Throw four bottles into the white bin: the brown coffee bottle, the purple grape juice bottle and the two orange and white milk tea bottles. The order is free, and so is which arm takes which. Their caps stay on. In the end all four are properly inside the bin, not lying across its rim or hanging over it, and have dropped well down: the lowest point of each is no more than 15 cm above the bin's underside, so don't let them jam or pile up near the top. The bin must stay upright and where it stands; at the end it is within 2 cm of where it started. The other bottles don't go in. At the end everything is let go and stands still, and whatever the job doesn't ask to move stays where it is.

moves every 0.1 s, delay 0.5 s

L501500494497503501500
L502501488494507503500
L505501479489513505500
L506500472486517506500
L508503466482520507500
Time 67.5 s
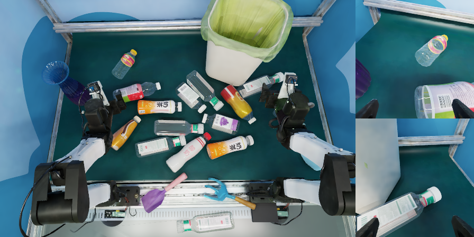C572 R593692350508539592600497493090 L426696344486545588597491521090

L511506464480522507500
L512506463479523507500
L513505461479524507500
L513505458478524506500
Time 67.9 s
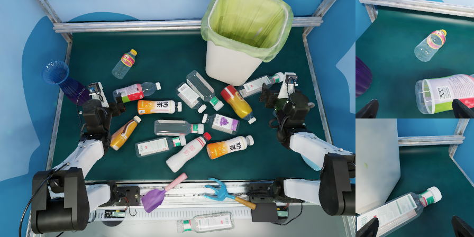C572 R593692350508539592600497493090 L426696341489549586599494516090

L513505456478525506500
L512504454478525505500
L512504452479525505500
L513502450479525504500
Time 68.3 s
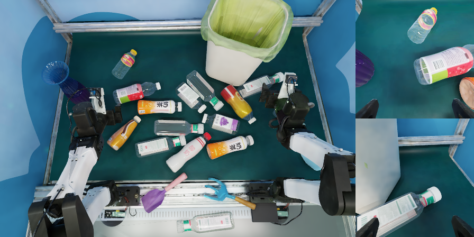C572 R593692350508539592600497493090 L427696331499563578600503498090

L513500451480524504500
L511499461485518502500
L510499464486516501500
L509498467488514500500
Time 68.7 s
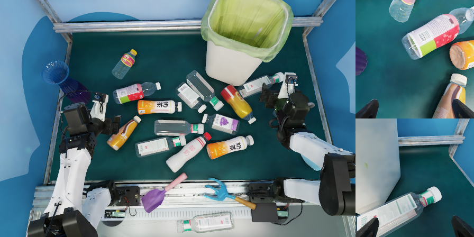C572 R593692350508539592600497493090 L429697321509577564597508477090

L508496471489513500500
L507495474490511499500
L507496479492509499500
L506496481493507498500
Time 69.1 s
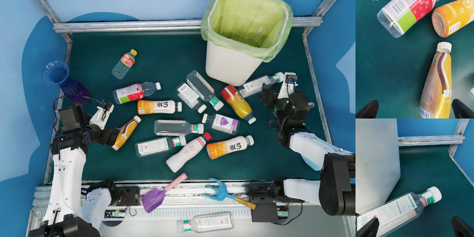C572 R593692350508539592600497493090 L430697310514587548590508457090

L505496482493506498500
L504496483494506499500
L504495483494506499500
L504496483493506499500
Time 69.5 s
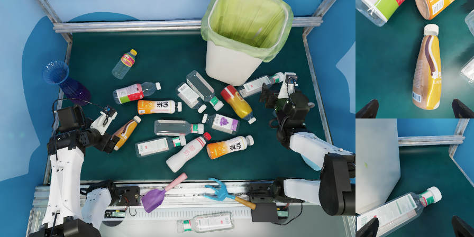C572 R593692350508539592600497493090 L431697303517591538585506447090

L504496485494504499500
L503496488495502499500
L502497490496501498500
L502497491496501498500
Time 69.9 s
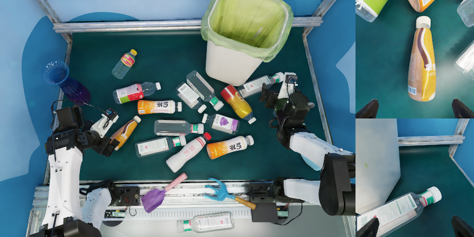C572 R593692350508539592600497493090 L432697300518593533581505442090

L502497492497500499500
L503497493497500498500
L503497493497500498500
L502497493497500498500
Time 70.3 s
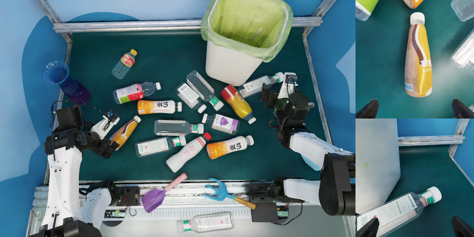C572 R593692350508539592600497493090 L432696298519593530579504439090

L503497493497500498500
L503497493497500498500
L503497493497500498500
L503497493497500498500
L503497493497500498500
L502497494497500498500
L502498496
L501499497
L502500498
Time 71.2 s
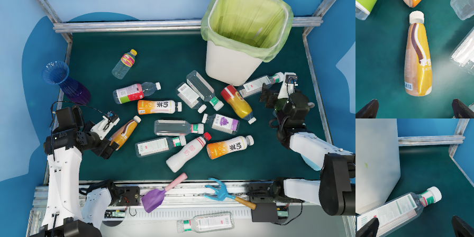C572 R593692350508539592600497493090 L432696298519594530578503438090

hold
hold
hold
hold
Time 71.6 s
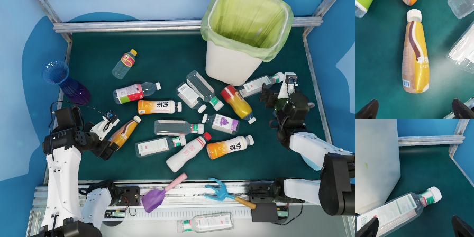C572 R593692350508539592600497493090 L432696297520594528579502438090

L504513505
L507527510500499499500
L507527509
L507532510
L505530513502498501500
L505530512
L504527511
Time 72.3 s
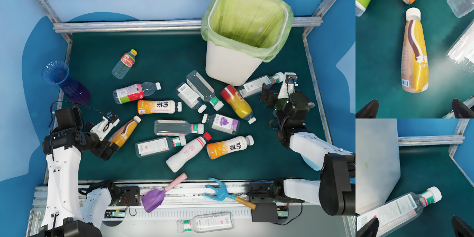C572 R593692350508539592600497493090 L432697297520594527578501438090

L502523511502497502500
L501520508502497502500
L501519506501498502500
L500516505
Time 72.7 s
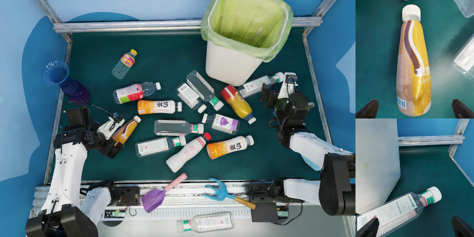C572 R593692350508539592600497493090 L435706299522594526578499437090

L500516503
L500515502
L501515501
L501513500
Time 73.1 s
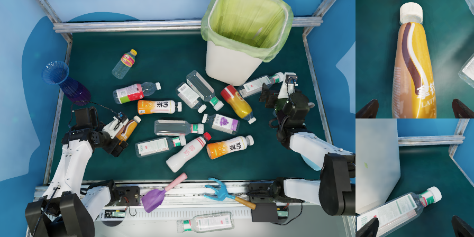C572 R593692350508539592600497493090 L437712301522594527578499438090

L500512499
L499511499
L500511498499498501495
L500510497499498501495
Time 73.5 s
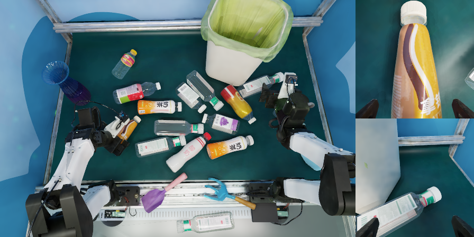C572 R593692350508539592600497493090 L437715303522594527578500438090

L500509496499499501490
L500508496499499501490
L500507496498499501490
L500507495498499501490
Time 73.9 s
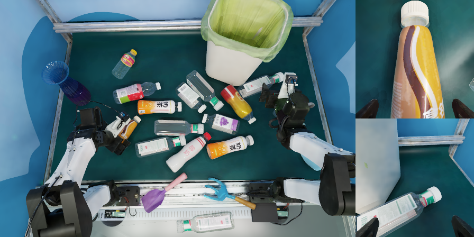C572 R593692350508539592600497493090 L437716304522594528579500438089

L500507495498499501490
L500507495498499501490
L500507495498499501490
L500507495498499501490
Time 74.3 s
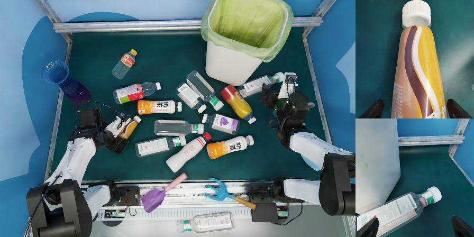C572 R593692350508539592600497493090 L437717304521593528579501439076

L500507495498499501490
L500507495498499501490
L500507495498499501490
L500506495498499501490
